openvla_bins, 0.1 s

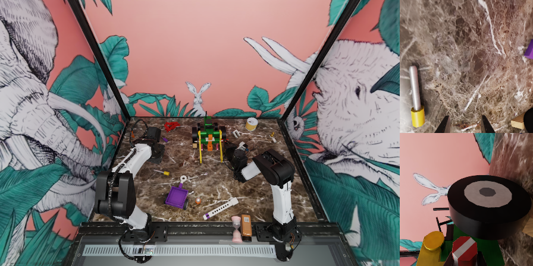R 151 51 983, -27 -70 66, -2 69 72, 18. L -225 130 900, -3 32 95, 23 -92 32, 28. Camera 880, 2 -63 -77

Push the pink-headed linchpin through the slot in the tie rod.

128 128 128 128 128 128 0 118 131 128 125 126 114 79
